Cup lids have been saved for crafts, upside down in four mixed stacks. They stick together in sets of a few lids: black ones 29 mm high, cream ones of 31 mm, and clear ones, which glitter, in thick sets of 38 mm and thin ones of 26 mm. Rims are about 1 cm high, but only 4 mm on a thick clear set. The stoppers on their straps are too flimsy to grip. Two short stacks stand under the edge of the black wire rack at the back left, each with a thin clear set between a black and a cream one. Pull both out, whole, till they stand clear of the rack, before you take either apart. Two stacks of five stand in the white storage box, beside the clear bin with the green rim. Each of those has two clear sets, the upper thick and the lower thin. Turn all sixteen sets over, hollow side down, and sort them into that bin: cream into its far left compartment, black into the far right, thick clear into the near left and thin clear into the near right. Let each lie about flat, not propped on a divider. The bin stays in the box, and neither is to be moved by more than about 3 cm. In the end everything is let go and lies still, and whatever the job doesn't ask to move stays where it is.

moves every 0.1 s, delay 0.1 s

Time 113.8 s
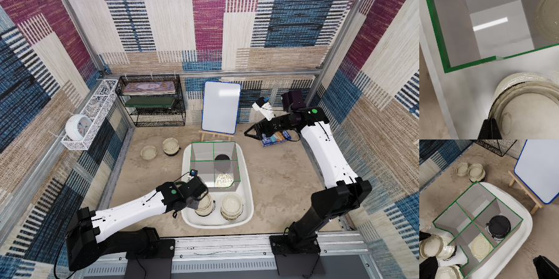C550 R542637378430561538564529571091 L474695332507589545597504477001

R486498504497501499500 L511448523513497486500
R485499505497501499500 L512447528516497483500
R484500505 L513445530517497482500
R481500506 L516440535520497479500
R480500507 L519437540523497476500
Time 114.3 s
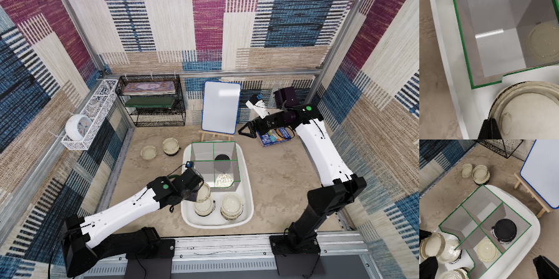C550 R536635378430562536564530571091 L474685337512585552598498481001

R483500507 L518444536521497478500
R480501508 L519442540523497476500
R479502509 L520440544525497475500
R474502511 L520438551528497472500
R472502513 L520438552529497471500
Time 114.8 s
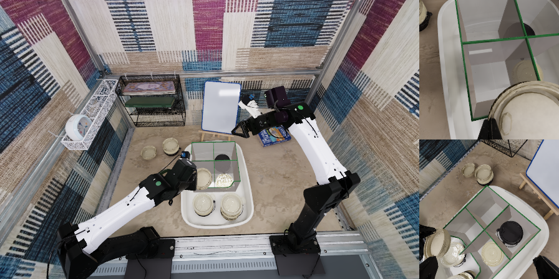C550 R528636378431564534564531570091 L476677348523574564597483485001

R472503515502502500500 L520441553530497471500
R473503516502503500500 L520440554531497471500
R474504517502503500500 L520442556532497471500
R474505517503503501500 L520444557532497471500
R476506517503502501500 L519444557533497470500
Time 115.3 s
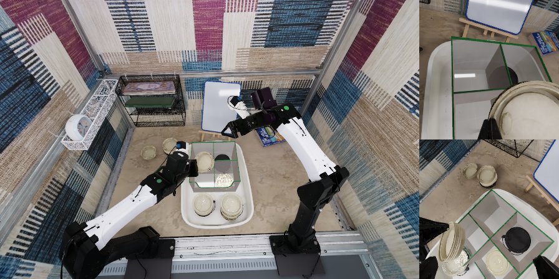C550 R519638379432565534564531570091 L479673364533553578592465485001

R483504515503502501500 L516442542529498475500
R483508515 L514440542530497474500
R484509515 L513439545531496472500
R482511514 L511446552532495470500
R485510513 L508450539528496475500
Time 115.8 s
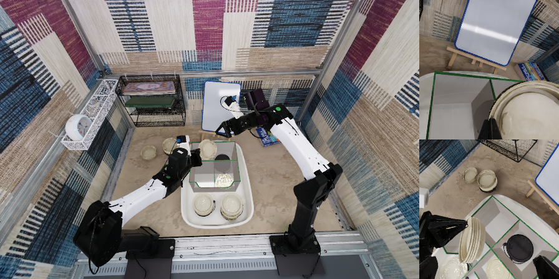C550 R513640382432564535565531570091 L484674381537532587585451482001

R487511513 L507445534529497476500
R488511512 L507438531530497476500
R487512511 L505443532528497477500
R488511510 L503446524524498480500
R487513511 L502439515523499483500
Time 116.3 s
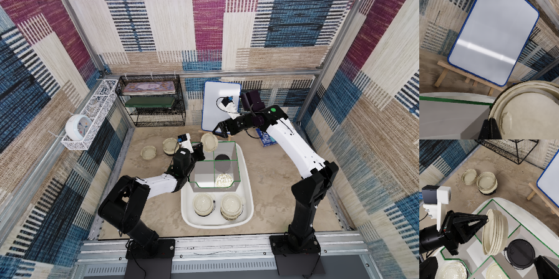C550 R510642383431563536565531570091 L486679393536516592578441479001

R486514512 L502433509522499485500
R487513511 L502437507520499487500
R487514511 L501445506517499489500
R487513510 L501449505515499490500
R487513510 L501456504513499491500
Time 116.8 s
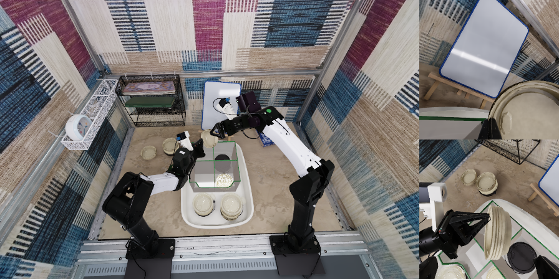C550 R508644385431563536565531570091 L487672396537505593574438474001

R488512510 L500467501510499493500
R488512510 L499478500507500495500
R488512510 L499486499505500497500
R488512510 L499490499503500499500
R489510509 L499494499
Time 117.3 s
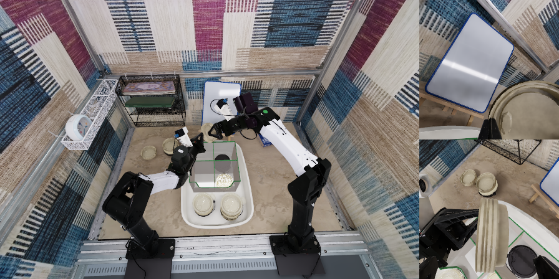C550 R506646386431563536565531570091 L488664397537494593570436468001

R492509508 L499497499
R493508507 L499497499
R493506507 L500498499
R493507506
R493506506
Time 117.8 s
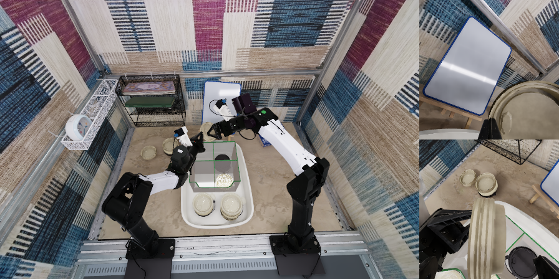C550 R505647387432563536565530570091 L487662397536492593569436468001

R494506505 L500502500
R497504504
R499501502
R500498501 L500502500
L500502500
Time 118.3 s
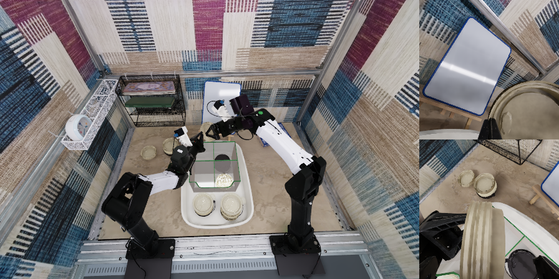C550 R503649388432563537565530569091 L487662397536492593569436467001

hold
hold
hold
hold
hold
